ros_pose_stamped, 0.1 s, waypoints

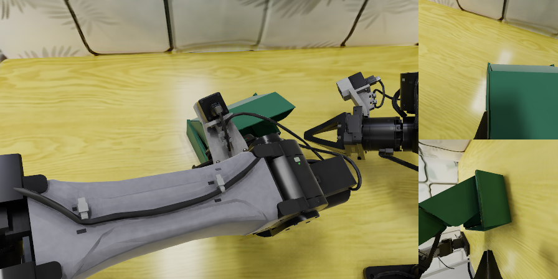R 261 -142 81, 25 86 -45, 3 -47 -88, 0. L 213 42 141, 69 28 -67, 39 -92 1, 1. Camera 5 65 635, 42 -3 -91, -5 -100 1
right_pose: {position: {x: 0.2609, y: -0.1417, z: 0.0814}, orientation: {x: -0.849, y: 0.051, z: -0.113, w: 0.513}}
right_gripper: {position: 0.0000}
left_pose: {position: {x: 0.2128, y: 0.0425, z: 0.1410}, orientation: {x: -0.895, y: -0.185, z: -0.399, w: 0.076}}
left_gripper: {position: 0.0010}

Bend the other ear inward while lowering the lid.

right_pose: {position: {x: 0.2605, y: -0.1416, z: 0.0806}, orientation: {x: -0.849, y: 0.049, z: -0.116, w: 0.514}}
left_pose: {position: {x: 0.2075, y: 0.0438, z: 0.1311}, orientation: {x: -0.903, y: -0.118, z: -0.411, w: 0.043}}
left_gripper: {position: 0.0000}
